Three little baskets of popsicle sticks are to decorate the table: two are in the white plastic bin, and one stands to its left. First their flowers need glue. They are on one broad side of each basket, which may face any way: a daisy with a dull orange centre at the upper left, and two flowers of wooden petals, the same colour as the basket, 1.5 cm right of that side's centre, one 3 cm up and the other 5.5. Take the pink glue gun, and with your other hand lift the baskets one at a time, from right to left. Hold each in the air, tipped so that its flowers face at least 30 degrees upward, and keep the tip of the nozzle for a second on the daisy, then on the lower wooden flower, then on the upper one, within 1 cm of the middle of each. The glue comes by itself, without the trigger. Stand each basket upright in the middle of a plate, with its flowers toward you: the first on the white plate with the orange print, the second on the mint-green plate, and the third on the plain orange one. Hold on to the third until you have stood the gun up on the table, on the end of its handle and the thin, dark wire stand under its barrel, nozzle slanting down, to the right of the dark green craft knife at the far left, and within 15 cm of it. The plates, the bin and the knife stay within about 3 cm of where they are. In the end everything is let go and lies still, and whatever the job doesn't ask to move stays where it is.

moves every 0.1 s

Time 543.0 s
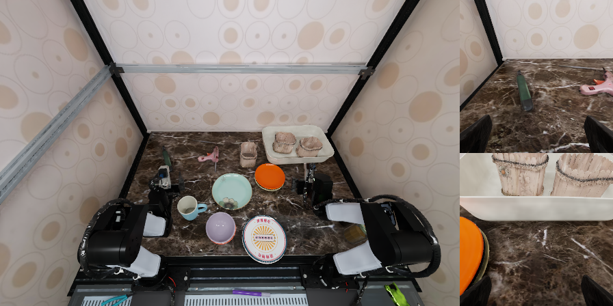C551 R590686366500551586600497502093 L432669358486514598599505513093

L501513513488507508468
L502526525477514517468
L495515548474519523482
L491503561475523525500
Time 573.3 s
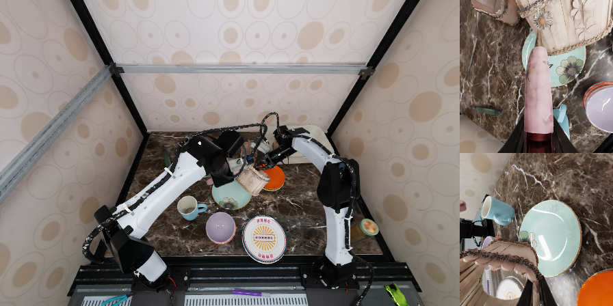C551 R527667362421558479534569563008 L495640339511592537536532412023

L509516506
L507513506
L506512505
L505513503
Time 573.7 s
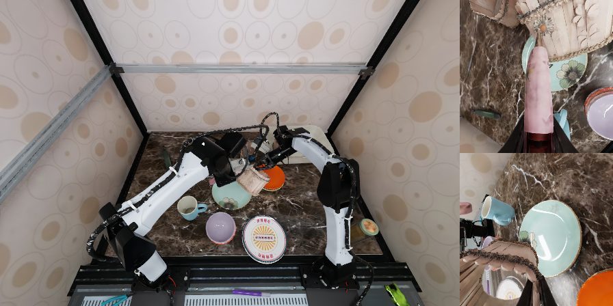C551 R527667362421558479534569563008 L496642341511592538536532412023

L505513503
L504512502
L503510501
L502509500
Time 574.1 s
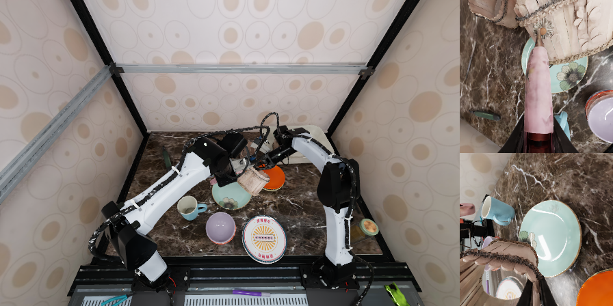C551 R527667362421558479534569564008 L497643341511592538536532412023

L501509500
L501507500
L501504501
hold
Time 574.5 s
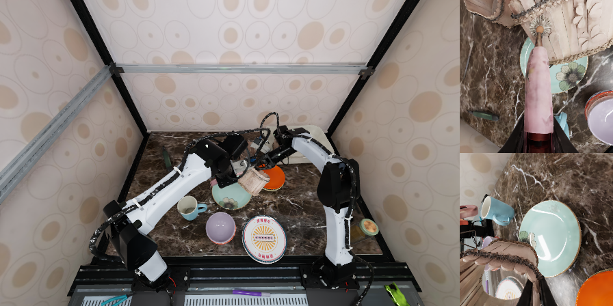C551 R527667363421558479534569564008 L497645341511592538536532412023

hold
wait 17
L494494496499499500490
L489488492
L490488487500497499490
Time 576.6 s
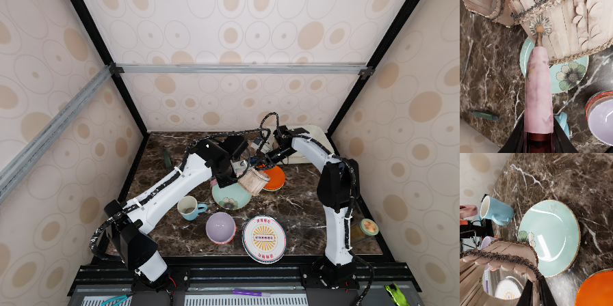C551 R527667363421558480534569564008 L497645341510592537536532412023

L491487483501496498490
L496492472502497498490
L501499462502499498490
L503505464501501499490
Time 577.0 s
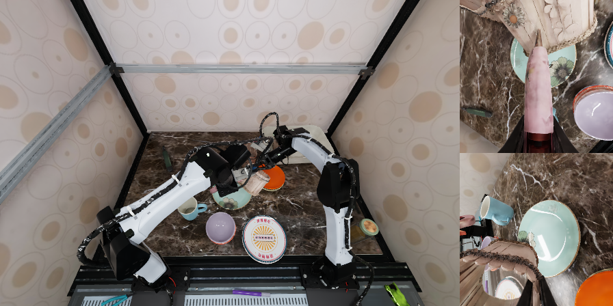C551 R527667363421558480534569564008 L498647332510593536536530412023

L505506473501501499490
L503501490
L501498499503498498490
L499494503503497498490
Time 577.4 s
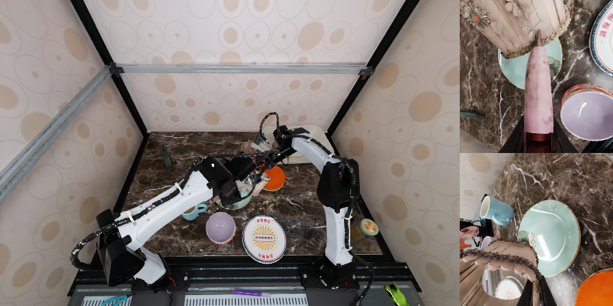C551 R527667363421558479534569564008 L500650327510593535534530411023

L498495504503498499490
L498496503
L498497503
L498499502
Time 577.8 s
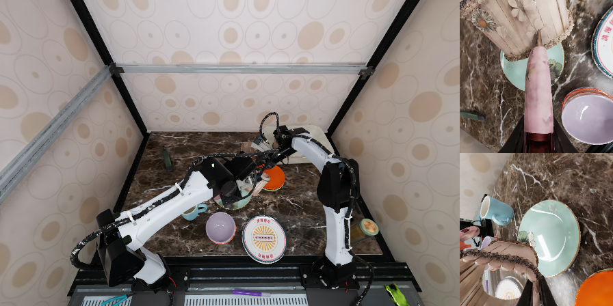C551 R527667363421558479534569564008 L501650328511592537535531412023

L498500502
L497500501
L497500501
L497500501
L497500501
L497500501
L497500501
L497499501
